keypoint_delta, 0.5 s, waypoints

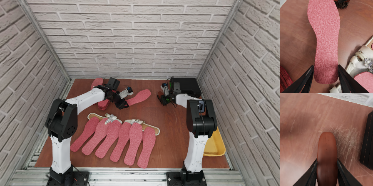R 191 765 566, -24 79 57, 93 2 37, 43. L -96 718 489, 48 85 24, 48 -2 -88, 56. Camera 802, 1 78 63, 100 -1 0

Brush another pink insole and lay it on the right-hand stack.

R504486497515500506488497497 L457467477463503591431486535
